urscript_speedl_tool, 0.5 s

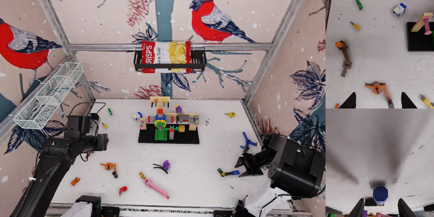R 364 776 312, -46 89 -4, 13 2 -99, 43. L -289 587 378, 2 79 61, 100 0 -2, 57. Camera 802, -1 72 70, 100 2 0

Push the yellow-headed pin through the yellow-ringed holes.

speedl(in_tool([-0.004, 0.004, 0.015, 0.00, -0.01, 0.00]), a=5) # right
rq_move(134) # right
speedl(in_tool([0.000, 0.000, 0.000, 0.00, 0.00, 0.00]), a=5) # left
rq_move(95) # left
